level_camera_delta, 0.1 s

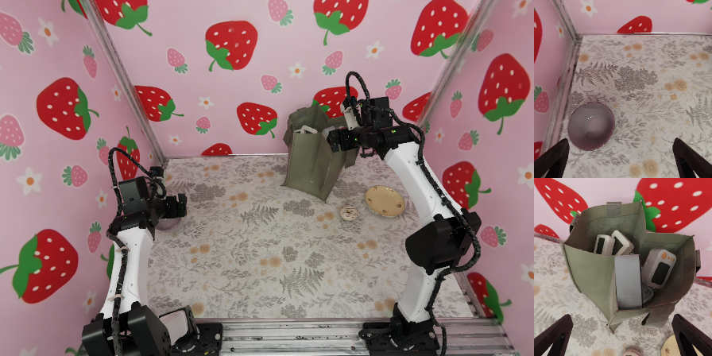R 234 556 647, -22 61 76, 95 -3 30, 95. L -322 656 472, 0 65 76, 100 0 0, 95. Camera 886, -2 76 65, 100 2 0

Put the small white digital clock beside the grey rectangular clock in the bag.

R506489478496499501501 L500500500500500500501
